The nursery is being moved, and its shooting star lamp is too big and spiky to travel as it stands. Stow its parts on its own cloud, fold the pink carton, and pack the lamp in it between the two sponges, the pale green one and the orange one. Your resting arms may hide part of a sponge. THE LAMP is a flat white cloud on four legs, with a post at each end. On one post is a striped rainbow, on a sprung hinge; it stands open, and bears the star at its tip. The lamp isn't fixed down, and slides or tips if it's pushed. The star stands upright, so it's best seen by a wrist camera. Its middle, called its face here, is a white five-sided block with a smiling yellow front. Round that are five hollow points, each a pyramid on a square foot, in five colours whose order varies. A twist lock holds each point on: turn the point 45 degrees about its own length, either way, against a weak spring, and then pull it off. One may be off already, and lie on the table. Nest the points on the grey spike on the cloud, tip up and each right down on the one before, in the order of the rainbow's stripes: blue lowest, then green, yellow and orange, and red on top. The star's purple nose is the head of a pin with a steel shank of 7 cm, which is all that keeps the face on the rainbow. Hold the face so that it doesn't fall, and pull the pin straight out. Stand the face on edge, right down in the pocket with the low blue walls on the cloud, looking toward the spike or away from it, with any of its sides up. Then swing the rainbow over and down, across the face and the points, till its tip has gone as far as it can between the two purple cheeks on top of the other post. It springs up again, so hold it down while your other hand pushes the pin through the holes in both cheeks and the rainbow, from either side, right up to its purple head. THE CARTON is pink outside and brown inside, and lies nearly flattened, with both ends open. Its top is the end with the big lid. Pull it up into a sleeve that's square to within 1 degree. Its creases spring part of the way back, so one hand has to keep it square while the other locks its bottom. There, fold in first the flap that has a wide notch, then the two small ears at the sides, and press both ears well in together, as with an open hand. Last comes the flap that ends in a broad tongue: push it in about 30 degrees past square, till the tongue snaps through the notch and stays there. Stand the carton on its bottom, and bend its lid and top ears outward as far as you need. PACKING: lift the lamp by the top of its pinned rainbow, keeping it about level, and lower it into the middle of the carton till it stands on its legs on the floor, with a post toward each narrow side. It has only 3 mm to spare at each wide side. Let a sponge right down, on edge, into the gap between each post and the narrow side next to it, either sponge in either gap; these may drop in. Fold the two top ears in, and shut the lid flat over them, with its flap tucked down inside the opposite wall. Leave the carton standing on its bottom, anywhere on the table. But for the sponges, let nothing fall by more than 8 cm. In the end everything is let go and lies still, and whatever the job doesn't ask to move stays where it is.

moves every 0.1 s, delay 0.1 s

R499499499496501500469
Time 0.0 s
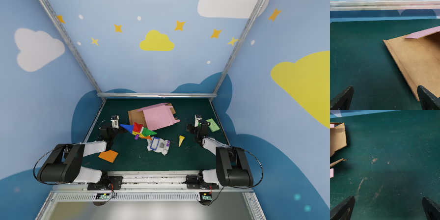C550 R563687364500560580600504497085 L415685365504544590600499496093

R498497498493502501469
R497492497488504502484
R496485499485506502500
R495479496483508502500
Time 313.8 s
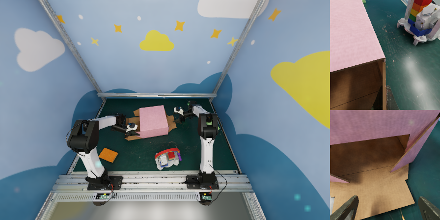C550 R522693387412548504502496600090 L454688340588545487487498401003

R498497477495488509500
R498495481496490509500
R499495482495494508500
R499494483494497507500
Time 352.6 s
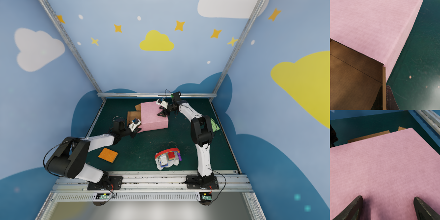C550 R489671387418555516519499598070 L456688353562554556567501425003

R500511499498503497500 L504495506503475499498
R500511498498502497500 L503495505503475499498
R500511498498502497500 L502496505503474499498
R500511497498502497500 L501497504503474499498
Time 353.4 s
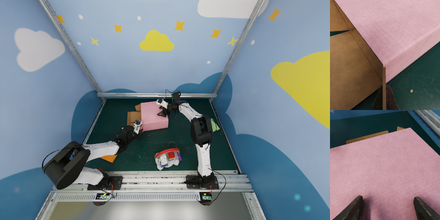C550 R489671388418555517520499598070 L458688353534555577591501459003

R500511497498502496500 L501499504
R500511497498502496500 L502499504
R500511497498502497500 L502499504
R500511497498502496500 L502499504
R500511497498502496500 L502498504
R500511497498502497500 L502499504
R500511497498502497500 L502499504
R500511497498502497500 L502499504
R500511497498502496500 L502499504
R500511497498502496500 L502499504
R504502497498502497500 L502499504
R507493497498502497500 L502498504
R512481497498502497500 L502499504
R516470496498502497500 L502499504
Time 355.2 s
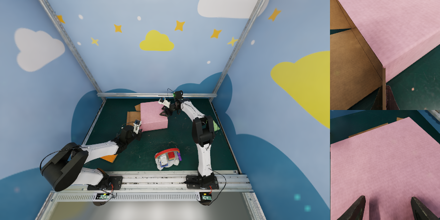C550 R497666385422560515524506597053 L455686352531561573592501460003

R515442488510504506484 L487469495496520523498
R515450486509504506484 L489465496497523525498
R513457487507504506484 L492464497498525525498
R512459490508505507484 L493463498498525525498
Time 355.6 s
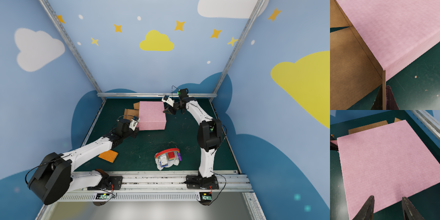C550 R502658381422559520528504596031 L451677351529570565586511450003

R512458491509505507484 L494464498499525525498
R512456490509505508484 L495463498500525526498
R512454492510505508489 L496463500501524526498
R512455491510505508495 L497462503502522526498
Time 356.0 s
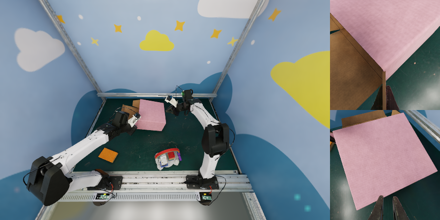C550 R508653376422557526535504594007 L449666349524581554571524434003

R511456490510504508500 L500462504504520527498
R510457489509504508500 L501462504506519528498
R507457489510504509500 L503463504507518528498
R506457488509504509500 L503463506509516527498
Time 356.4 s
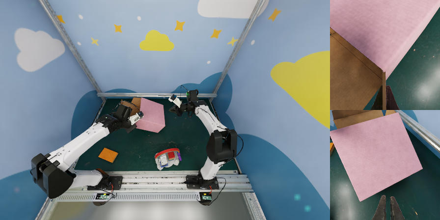C550 R512647372422554532541504591005 L449659345510587547554535423003

R503458487510504509500 L504463507510515527498
R501457487510504509500 L507464508511515526498
R499459486510505509500 L508466507512515526498
R497459487510505508500 L509469506512515526498
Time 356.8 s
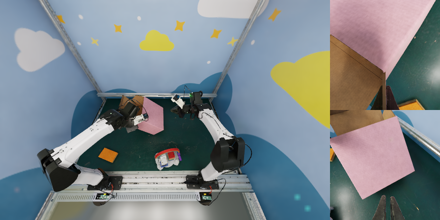C550 R514643368422551537545504589005 L452653343497588548539545420003

R496460487510506508500 L509473504512515527498
R495461488510507507500 L509476503512514527498
R494463488510507507500 L510481501512513527498
R493462488511507507500 L509484500511513528498
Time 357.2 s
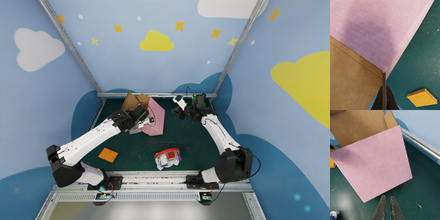C550 R514638363423547543551505586005 L456649339484582554519557420003

R495466494510505506500 L507489498510512528498
R496470499510503505500 L504492497509510526498
R497474503509502504500 L500495499508508523498
R497477503509501504500 L497497500506507521498
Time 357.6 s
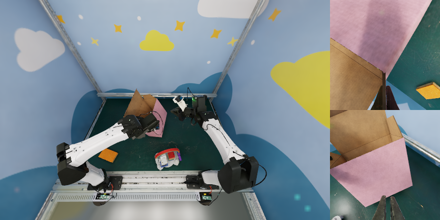C550 R514635361424545547554505584005 L460648335474574562500564423003

R497478502509500503500 L498499502505506518498
R497478501509500503500 L501500502504506515498
R497478501509500503500 L504502502503506513498
R497478501509500503500 L506503501503506512498
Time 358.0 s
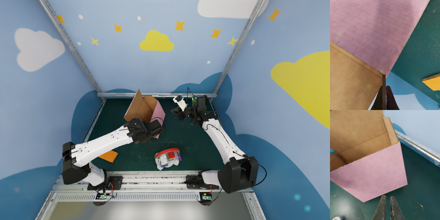C550 R514635361424545547555505584005 L459648333466567565489566426003

R496478501509500503500 L507503501503506511498
R496478501509500503500 L507503503502506508498
R496478501509500503500 L506502505501505505498
R496477500509499503500 L506502507500504502498
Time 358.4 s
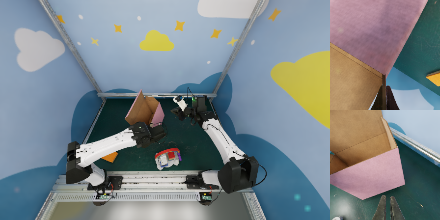C550 R514635361424545547555505583005 L459649331462563568482567428003

R496477500509499503500 L508501508500504501498
R497479500509499503500 L509501508500504500498
R497480500508499503500 L509501508500504500498
R497480500508499503500 L510501508500504499498
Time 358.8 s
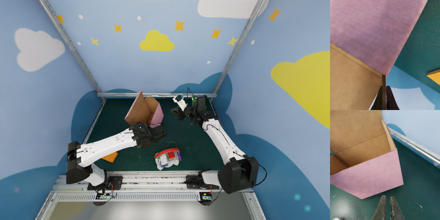C550 R513634361424544548555504583005 L459649331461562568481567428003

R497481500508499503500 L510501508500504499498
R497481500508499503500 L510501508500504499498
R497481500507499503500 L510501508500504499498
R498481499507499503500 L510501508500504499498
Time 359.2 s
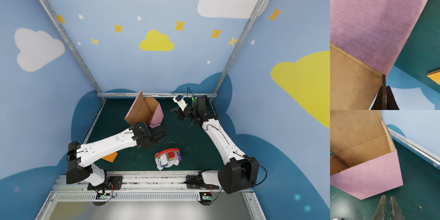C550 R513634361424543548555504583005 L459649331461562568481567428003

R497481499507499503500 L509501508500504499498
R497481499507499503500 L509501507500503499498
R497481499507499503500 L508501505
R498481499507499503500 L507502504
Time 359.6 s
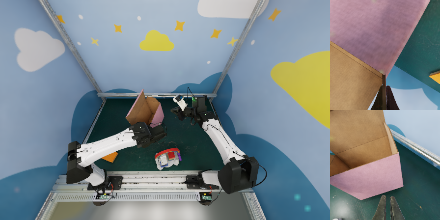C550 R513634361424543548555504583005 L459649332462562569479567429003

R497481499507499502500 L506502503
R498483499507499502500 L506502503
R498487500506499502500 L506502503
R498487500505499502500 L506502503
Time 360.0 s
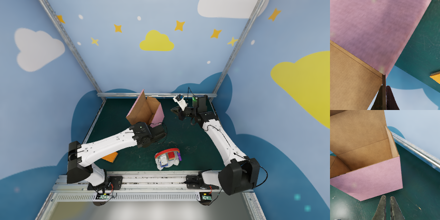C550 R513632361424542549555502583005 L459649332462561569479567429003

R498488500505499502500 L506502503
R498488500505499502500 L506502502
R498488499505499502500 L506502502
R498489499504499502500 L505502502
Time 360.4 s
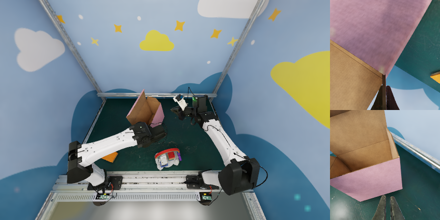C550 R513632361424541549555502583005 L460649332462561569478567429003

R498489499504499502500 L505502502
R498489499504499502500 L505502502
R498489499504499502500 L505502501
R498489499504499501500 L505502501
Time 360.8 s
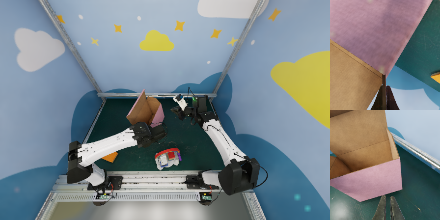C550 R513632361424541550555502583005 L460649333462561569478567429003

R498489499504499502500 L504502501
R498490499504499501500 L504502501
R498490499504499501500 L504502501
R498491499503499501500 L504502501
R498491500503499501500 L504502501
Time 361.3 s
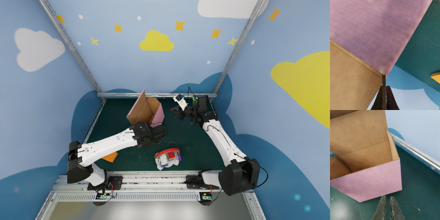C550 R513632361423541550555502583005 L460649333462561569478567429003

R498491500503499501500 L504502501
R498491499503499501500 L504502500
R498491499503499501500 L504502500
R498491500503499501500 L504502500
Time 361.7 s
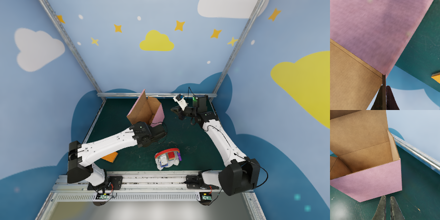C550 R513632361423541550555502583005 L460648333462561570478567429003

R498491500503499501500 L502496500499500499498
R498491500503499501500 L500491501500500501498
R498491499503499501500 L497490498501500503498
R498491500503499501500 L493489495502500504498
R498491500503499501500 L490491492503500505498
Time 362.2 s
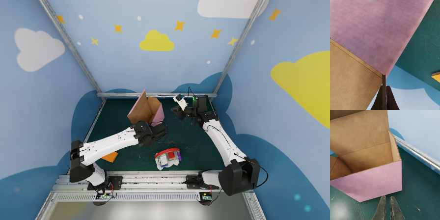C550 R513632361423541550555502583005 L460648333460561568477565428003

R498491500503499501500 L489493490504500505498
R498492500503499501500 L490496492504500503498
R498491500503499501500 L491499493504500503498
R499492500503499501500 L493499497503500501498
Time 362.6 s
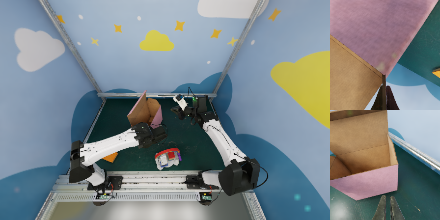C550 R513632361423541550555501584005 L458649331458558570473565429003

R499492500503499501500 L495500502
R499492500503499501500 L497499502
R499492500503499501500 L498499504
R499492499503499501500 L499499505
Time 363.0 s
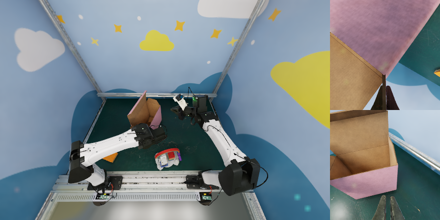C550 R513631361423540550555501584005 L458649333458557571474567431003

R499493499 L500499506
R499493499 L500499505
R499495500 L500500503
R499496500
